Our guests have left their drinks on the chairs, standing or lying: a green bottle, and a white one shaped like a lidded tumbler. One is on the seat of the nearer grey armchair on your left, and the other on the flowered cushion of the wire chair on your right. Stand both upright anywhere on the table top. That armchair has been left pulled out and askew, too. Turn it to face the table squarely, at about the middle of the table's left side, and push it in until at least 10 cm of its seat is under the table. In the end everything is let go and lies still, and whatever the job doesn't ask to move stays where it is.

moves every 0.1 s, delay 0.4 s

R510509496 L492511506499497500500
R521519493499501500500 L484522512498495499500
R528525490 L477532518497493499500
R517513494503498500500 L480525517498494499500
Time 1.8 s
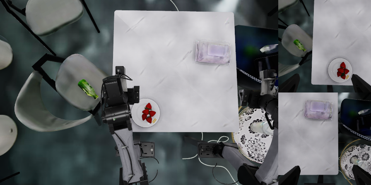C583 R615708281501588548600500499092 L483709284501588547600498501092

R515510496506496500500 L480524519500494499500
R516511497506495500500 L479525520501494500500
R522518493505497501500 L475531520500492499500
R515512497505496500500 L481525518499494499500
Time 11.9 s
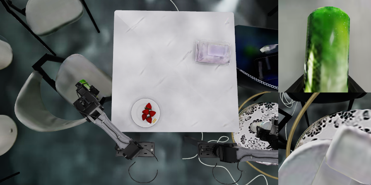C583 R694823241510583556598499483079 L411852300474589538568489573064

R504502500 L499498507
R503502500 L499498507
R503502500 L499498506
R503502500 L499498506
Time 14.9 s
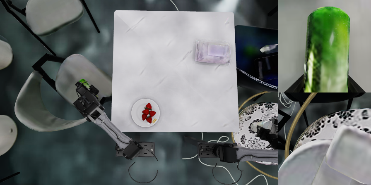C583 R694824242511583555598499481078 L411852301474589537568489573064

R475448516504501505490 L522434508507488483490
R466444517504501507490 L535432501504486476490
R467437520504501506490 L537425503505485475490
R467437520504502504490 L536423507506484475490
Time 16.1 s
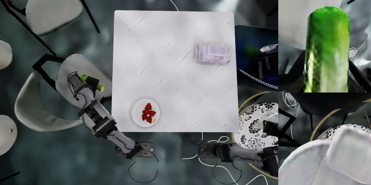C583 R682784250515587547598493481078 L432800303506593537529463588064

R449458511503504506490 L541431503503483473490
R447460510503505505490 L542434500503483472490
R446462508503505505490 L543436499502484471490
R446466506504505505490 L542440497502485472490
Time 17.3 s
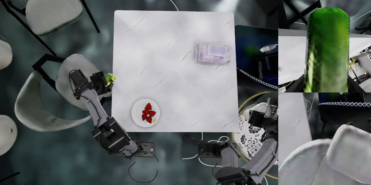C583 R645751262516587547597493479078 L462761304543576548461468586064

R461491492505504504490 L534468490503492476490
R460494490506504504490 L534468490503491475490
R465495490506504503490 L530471491504492477490
R474508490506505503490 L531477490504492476490
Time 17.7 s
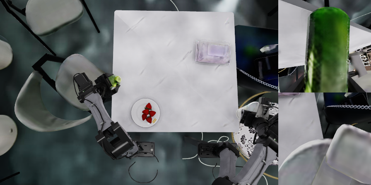C583 R632747262515585550598494480078 L470757300551570550448480583064

R484520491505506503490 L530483491505493476490
R490520494504506502490 L526485492505495479490
R497511501506505501490 L518491497506497484490
R502502507509504499490 L510494502508499489490
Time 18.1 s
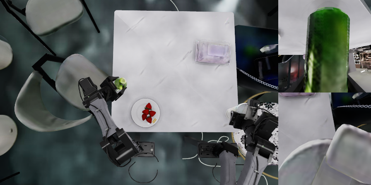C583 R621746261512584552599497483078 L477755297557563552438491578064

R504501509510503498490 L508498503509500492490
R503501508510503498490 L508500501508501492490
R503498509510502498490 L508501501507501492490
R503498508509502499490 L508500500506502492490
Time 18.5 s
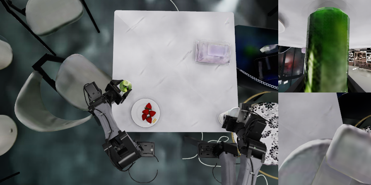C583 R616756256510587548598499480078 L484757294561556556432502573064

R501500506507501499490 L508500500505502492490
R501501504506501500490 L507503498504502493490
R500502504505501500490 L507505496503501493490
R500503502504501500490 L507508495502501494490
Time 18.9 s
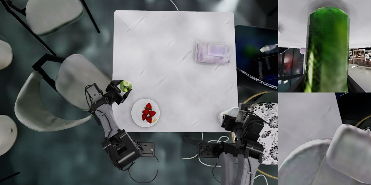C583 R616758257512585551598499479078 L484760295561554558431500572064

R499504501504501500490 L506509494500501495490
R499504499503501501490 L506509493499501495490
R499504498 L505509493499500496490
R498504498 L505509492498500496490
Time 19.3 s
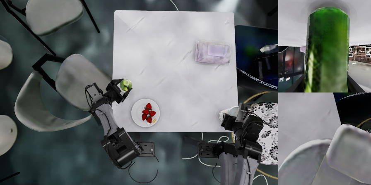C583 R617758258513583554598499479078 L484760297563550560432498573064

R498503498 L505509492498500496490
R498504497 L505509492498500497490
R498504497 L505509492498500497490
R498503498 L505509491498501497490
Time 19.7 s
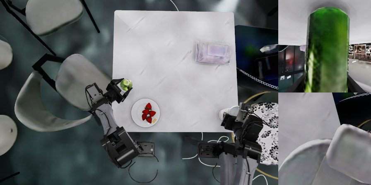C583 R617758259513582555598499478078 L484760297564548560432498573064

R498503498 L505509491498501497490
R498503498 L505509491498501497490
R498503497 L505509491498501497490
R498504497 L505509491498501497490
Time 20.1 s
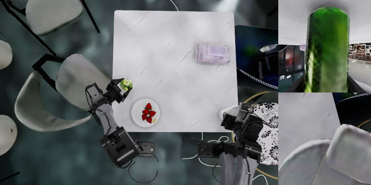C583 R617758259513582555598499478078 L484760297564548561432498573064

R498504498 L505509491498501497490
R499504498 L504509492497501497490
R499504498 L503509493497500498490
R499503497 L502509493496499499490
R499503497 L501509493496499499490
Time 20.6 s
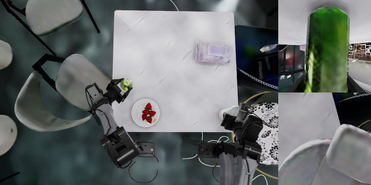C583 R617758259514582556598499478078 L484760297564547561432498573064

R499503497 L501509493495499500490
R499503497 L500509493495499500490
R499504497 L500509493495499500490
R499503498 L500509493495499500490
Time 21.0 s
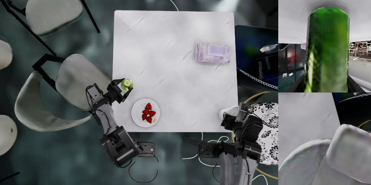C583 R617758259514582556598499478078 L485760297566544561433497574064

R498504498 L500509493495499500490
R498503498 L500509493495499500490
R498503498 L500509493495499500490
R499504498 L500509493495499500490
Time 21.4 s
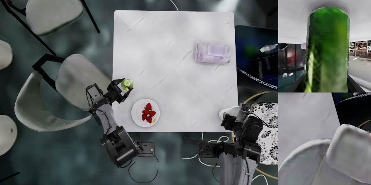C583 R617758259514581556597499478078 L485760297566544561433497574064

R499503498 L500509493494499500490
R499502499 L500504497494499500490
R500500500 L500500500494499500490
R500500500499500500515 L500500500495498500529
R500500500499500500515 L500500500495498500529
R500500500499500500513 L500500499495499500525
L500499499496499499500
L500497500496499499500
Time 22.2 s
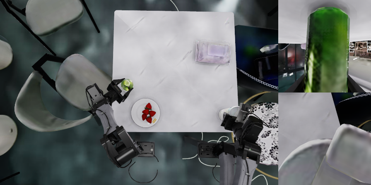C583 R617758259514581557597499478079 L485760297566544561433497574065

L499495501497499499500
R498479491 L486478490
R495460482 L472462479
R493447477 L463456474499499502500
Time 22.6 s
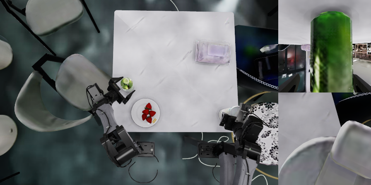C583 R617759259514582556597499478091 L486762297565546560433498574091

R493448473 L464459470499500504500
R491461470497499501500 L476468466497502504500
R489466469496498502500 L479481467495503508500
R486466470495496503500 L478491470494502512500
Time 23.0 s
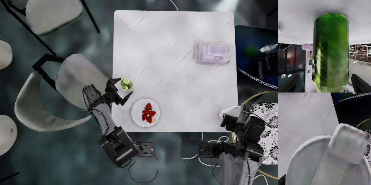C583 R617752257514582556597499477091 L480758294564548560432499573091

R485465471496496503500 L477498473494502514500
R486478479496495503500 L471502473493502518500
R487493486496494503500 L464504473493502522500
R488503491496494504500 L471501479495501518500
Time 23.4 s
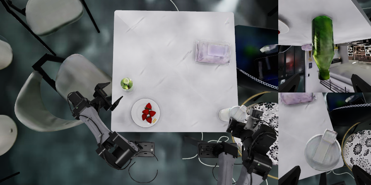C583 R617736251518579558596498473091 L470751286560553560432493573091

R490502494497495503500 L470503479494502519500
R491500496498496502500 L467503478494502522500
R492499497499496502500 L470500482496501519500
R494499497499497502500 L464500481496501521500
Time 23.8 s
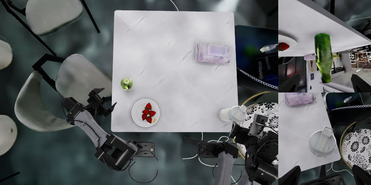C583 R616729246518580557596498474091 L461754279551565556435487575091

R495499497 L459501481496501525500
R494499497499497502500 L464498485497501522500
R494498497499497502500 L460499484497501524500
R494498497499497502500 L457500482497501526500
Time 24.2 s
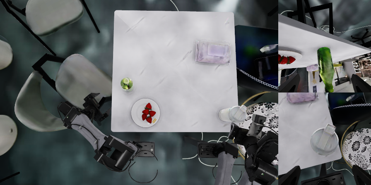C583 R615730246516581557597498476091 L455758274543575551438483577091

R494498498499497501500 L462498484498500523500
R493498498500497501500 L460499481497501525500
R494497498 L459501479495501526500
R497497497 L464499482496501523500
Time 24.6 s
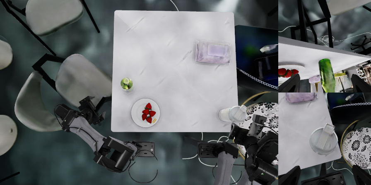C583 R615730245516581556597498475091 L446762268530584545444477580091

R497497497 L459499480495500525500
R497497497 L455499479495501527500
R497497497 L460496481496500524500
R497497497 L456495480496500525500
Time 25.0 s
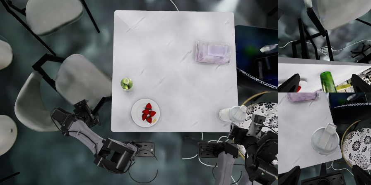C583 R615730245515581556597498477091 L437766264515590541451470582091

R497497497 L452495480495501528500
R497497497 L457493482496500525500
R497497497 L454492481495500527500
R496497497 L449491480494500529500
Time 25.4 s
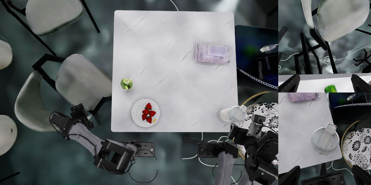C583 R615730245515581556597498477091 L429769258501593536458467585091

R496497497 L455489483495500525500
R496497497 L451488481495500527482
R497497497 L447489480494500529482
R497497497 L455490481495499525491
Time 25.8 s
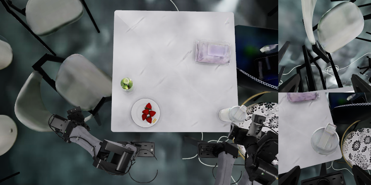C583 R615730245515581556597498477091 L420773253486594531466465587091

R497497497 L451490480493499527500
R497497497 L446491479493500529500
R496497497 L454492482494499524500
R496497497 L451492480493498526500
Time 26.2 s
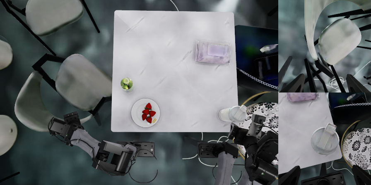C583 R615730245515581556597498477091 L411775248469591527475465590074

R497497497 L446489480492499529500
R497497497 L453487482494498525500
R497497497 L450489481493498527500
R496497497 L445489482493498530500
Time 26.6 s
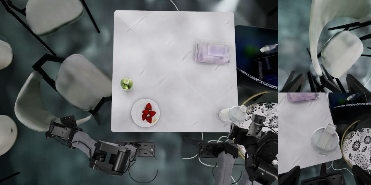C583 R615730245515581556597498477091 L403777244456587523482466593074

R496497497 L452488484494498526500
R496497497 L457496489496497522500
R497497497 L460500496498497519500
R497497497 L461508500499497517500
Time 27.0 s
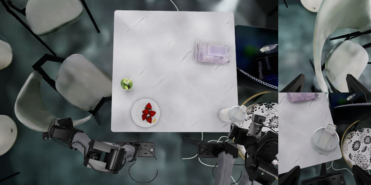C583 R615730245515581556597498477091 L393781240441579518491471595074

R497497497 L467502499499496514500
R497497497 L466494502500496515500
R497497497 L463486503501496516500
R497497497 L463488504502496515500
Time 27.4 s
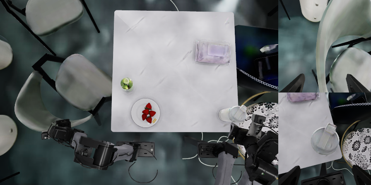C583 R615730245515581556597498477091 L386789238434573515495475597074

R496497497 L466488505502496513500
R496497498 L467485505502496513500
R496497498 L468482505502496513500
R497497497 L470482505502497512500
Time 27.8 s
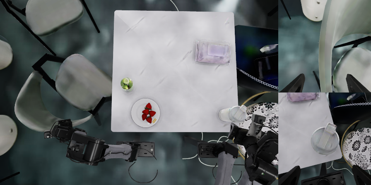C583 R615730245515582556597498477091 L384798238433573513495477597074

R498497497 L472482506502497512500
R498497497 L472483506502497511500
R498497497 L473484506502497511500
R498497497 L473482505502496511500
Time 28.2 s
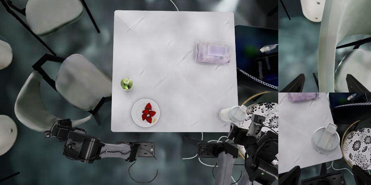C583 R614730245514582556597499477091 L382801238432572513495477597074

R497497497 L475479504502496511500
R496497498 L475477503502496511500
R496497498 L475476503502496511500
R497497498 L476476503502496510500
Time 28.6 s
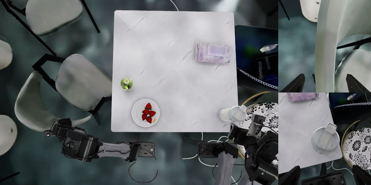C583 R615730245515582556597499477091 L381804239432572513495477597074

R497497498 L476477503502496510500
R496497498 L476477503502496510500
R496497498 L477477503502496510500
R497497498 L477478502502496510500
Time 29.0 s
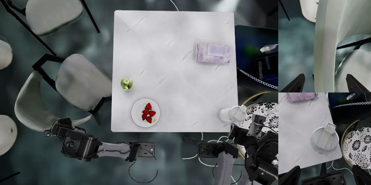C583 R615730245515582556597499476091 L381804239431571513495477597074

R497497497 L477477502502496510500
R497497498 L477478502502496510500
R497497498 L477477503502497510500
R497497498 L477478503502497510500
R497497498 L477478503502497510500
R497497497 L477478502502496510500
R498497497 L477477502502496510500
R498497497 L477477503502497510500
R497497498 L477477503502497510500
R496497498 L477478502502496510500
R496497498 L477477502502496510500
R497497498 L477477503502497510500
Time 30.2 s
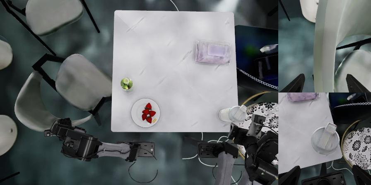C583 R615730245515582556597499476091 L380804239431571513495478597074

R497497498 L477478503502497510500
R497497498 L477478503502497510500
R497497498 L477477503502497510500
R497497498 L477478502502496510500
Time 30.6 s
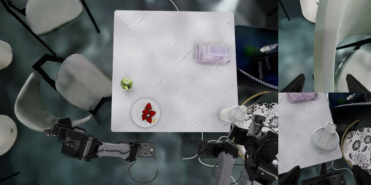C583 R615730245515582556597499476091 L380804239431571513495478597074

R497497498 L477478503502497510500
R498497498 L477478503502497510500
R498497497 L477478502502496510500
R498497497 L477478503502497510500
R498498498 L482480508502499509500
R499498498 L486483513502500507500
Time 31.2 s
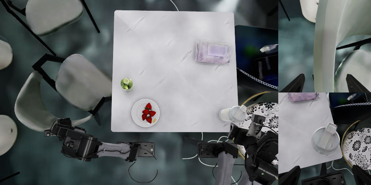C583 R614730245514582556597499477091 L380804239431571513495478597074

R499498498 L489485516502501507500
R498498498 L491486516502501506500
R498498498 L491487513501501505500
R498498498 L491488510501500505500
R498498498 L492489509501500505500
R498498498 L493490508501500504500
